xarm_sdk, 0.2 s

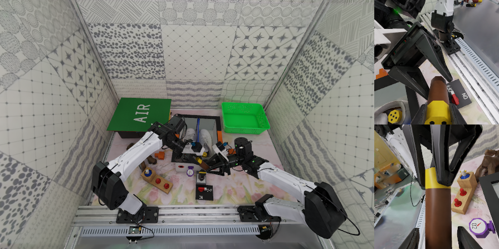R 158 -35 213, -20 97 -16, 88 11 -47, 45. L 174 16 258, -32 -78 -54, -90 43 -9, 26. Camera -132 80 886, 63 -2 -77, -1 -100 2
right.set_servo_cartesian([158.3, -35.2, 212.9, -108.5, -60.4, 28.1])
right.set_gripper_position(417)
left.set_servo_cartesian([173.6, 15.7, 258.3, -170.6, -57.1, -123.8])
left.set_gripper_position(243)

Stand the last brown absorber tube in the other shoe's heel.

right.set_servo_cartesian([164.1, -63.8, 215.5, -109.2, -59.8, 28.2])
right.set_gripper_position(420)
left.set_servo_cartesian([175.0, 15.2, 258.7, -170.8, -56.7, -123.5])
left.set_gripper_position(0)
